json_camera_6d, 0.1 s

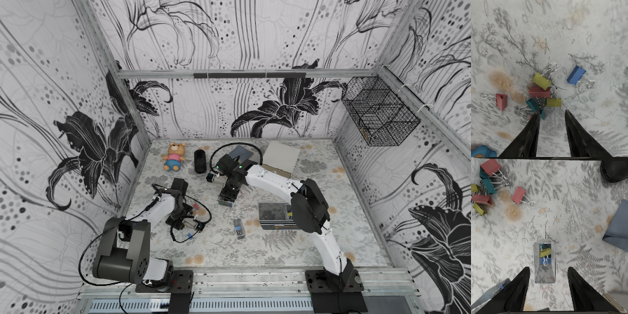R -41 165 902, -32 50 80, 28 -76 59, 56. L -222 282 863, 2 60 80, -44 72 -53, 36. Camera 882, 0 -64 -76
{"right": {"position": [-0.041, 0.165, 0.902], "rotation": [-0.905, -0.413, -0.101, 0.282, -0.760, 0.585], "gripper": 0.056}, "left": {"position": [-0.222, 0.282, 0.863], "rotation": [0.895, 0.343, -0.284, -0.445, 0.723, -0.529], "gripper": 0.036}}

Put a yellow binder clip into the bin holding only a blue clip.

{"right": {"position": [-0.046, 0.166, 0.898], "rotation": [-0.902, -0.413, -0.124, 0.266, -0.759, 0.594], "gripper": 0.056}, "left": {"position": [-0.227, 0.282, 0.864], "rotation": [0.898, 0.354, -0.262, -0.440, 0.731, -0.522], "gripper": 0.036}}
